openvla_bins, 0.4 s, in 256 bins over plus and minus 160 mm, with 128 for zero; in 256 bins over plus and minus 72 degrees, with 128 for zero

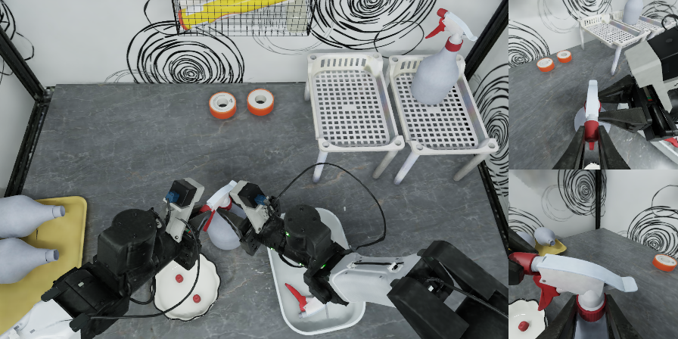R -51 68 762, -82 -39 42, 56 -71 43, 31. L -92 77 696, 51 -41 75, 82 49 -29, 15. Camera 845, 0 -50 -87

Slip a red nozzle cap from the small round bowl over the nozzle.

128 127 128 128 128 128 69 127 130 130 138 134 124 22
